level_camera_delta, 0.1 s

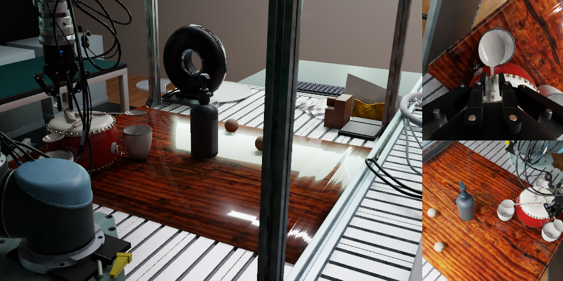R -375 376 1204, -1 100 0, 90 1 43, 22. Camera 507, 0 37 93, 100 0 0

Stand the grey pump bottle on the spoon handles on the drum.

R501490500499500499499
